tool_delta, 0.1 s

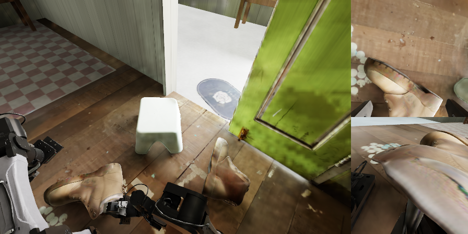R -271 786 170, -97 25 -1, -4 -12 99, 14. L -464 562 286, -25 90 36, 51 -19 84, 92. Camera 859, 1 75 67, 100 -1 0

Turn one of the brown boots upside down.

R468502496491491501486 L500500500500500500501
